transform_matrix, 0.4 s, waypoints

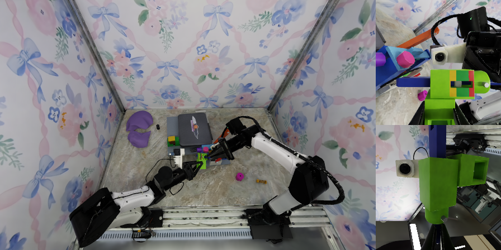R 200 -17 273, -40 90 -17, -68 -42 -60, 6. L 202 29 202, 52 -86 -2, -49 -32 81, 30. Camera -116 85 900, 62 -1 -78, -1 -100 0
right matrix: 0.608 -0.683 -0.404 0.200 0.127 -0.419 0.899 -0.017 -0.784 -0.598 -0.169 0.273; gripper: 0.006
left matrix: 0.705 -0.487 0.516 0.202 0.409 -0.316 -0.856 0.029 0.580 0.814 -0.023 0.202; gripper: 0.030

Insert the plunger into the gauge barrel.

right matrix: 0.602 -0.688 -0.405 0.201 0.118 -0.425 0.898 -0.017 -0.789 -0.588 -0.175 0.271; gripper: 0.021
left matrix: 0.705 -0.496 0.508 0.201 0.406 -0.305 -0.861 0.028 0.581 0.813 -0.013 0.204; gripper: 0.016
